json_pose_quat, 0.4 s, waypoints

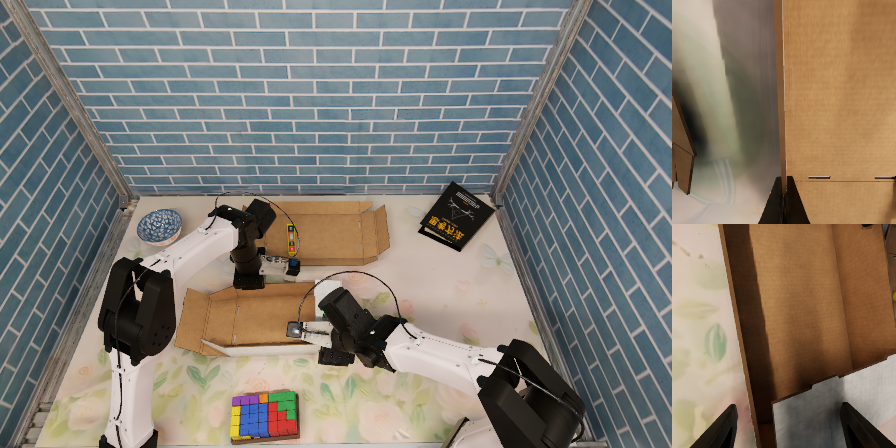R 247 -46 73, 42 41 -81, 91 -12 40, 70. L 381 123 60, 2 -3 -100, -100 -3 -2, 3. Camera -119 -62 895, 64 -1 -77, -1 -100 0
{"right": {"position": [0.247, -0.046, 0.073], "rotation": [0.002, -0.683, -0.663, -0.308], "gripper": 0.070}, "left": {"position": [0.381, 0.123, 0.060], "rotation": [0.002, 0.717, -0.697, 0.016], "gripper": 0.003}}

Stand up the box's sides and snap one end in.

{"right": {"position": [0.230, -0.054, 0.055], "rotation": [0.017, -0.691, -0.673, -0.262], "gripper": 0.071}, "left": {"position": [0.370, 0.136, 0.036], "rotation": [0.008, 0.712, -0.702, -0.026], "gripper": 0.000}}
